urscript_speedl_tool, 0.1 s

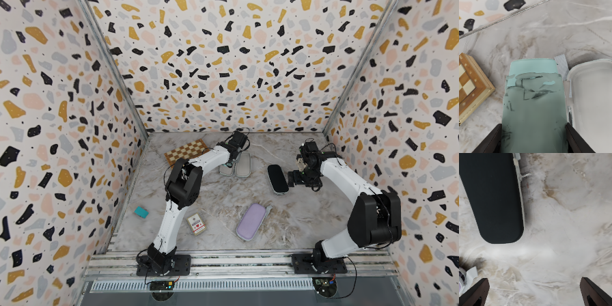R 328 749 445, -1 99 16, 100 1 1, 91. L 8 771 645, -8 75 65, 96 25 -16, 58. Camera 870, 1 77 64, 100 -1 0

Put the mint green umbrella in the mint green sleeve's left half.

speedl(in_tool([0.000, 0.000, 0.000, 0.00, 0.00, 0.00]), a=5) # right
rq_move(7) # right
speedl(in_tool([-0.028, 0.018, 0.044, 0.00, 0.00, 0.00]), a=5) # left
rq_move(209) # left
